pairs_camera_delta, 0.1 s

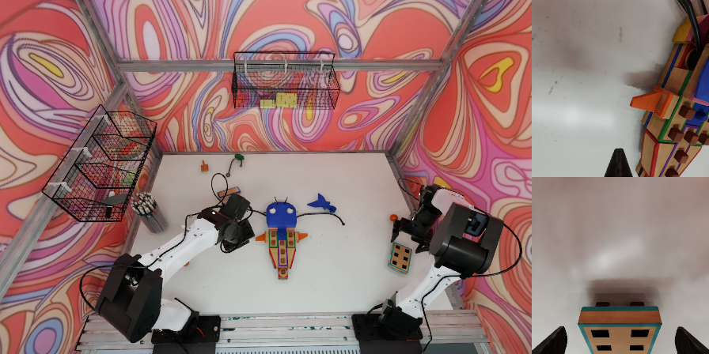R 501 245 896, -11 77 63, 88 37 -30, 84. L -68 214 850, 28 40 87, 87 -50 -5, 0. Camera 891, 0 -63 -78

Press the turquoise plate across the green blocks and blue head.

R: position x=-5 y=+14 z=+7 rotation rx=-0.7 ry=-1.1 rz=+0.4
